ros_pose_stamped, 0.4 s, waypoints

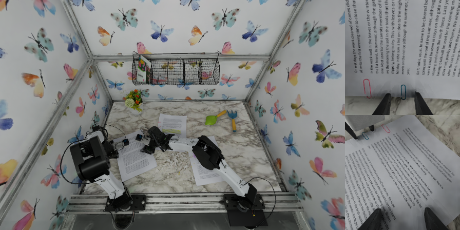R 319 255 15, 12 76 -64, 99 -14 2, 60. L 261 420 23, 6 -12 -99, -90 -45 0, 33. Camera -123 67 890, 63 -1 -78, -1 -100 0
right_pose: {position: {x: 0.3185, y: 0.2553, z: 0.0149}, orientation: {x: -0.683, y: -0.595, z: -0.325, w: 0.272}}
right_gripper: {position: 0.0598}
left_pose: {position: {x: 0.2612, y: 0.4200, z: 0.0228}, orientation: {x: 0.848, y: -0.525, z: 0.059, w: 0.036}}
left_gripper: {position: 0.0332}

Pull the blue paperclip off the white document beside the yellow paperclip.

right_pose: {position: {x: 0.3143, y: 0.2443, z: -0.0129}, orientation: {x: -0.699, y: -0.598, z: -0.299, w: 0.256}}
right_gripper: {position: 0.0594}
left_pose: {position: {x: 0.2592, y: 0.4156, z: 0.0119}, orientation: {x: 0.845, y: -0.527, z: 0.068, w: 0.052}}
left_gripper: {position: 0.0343}
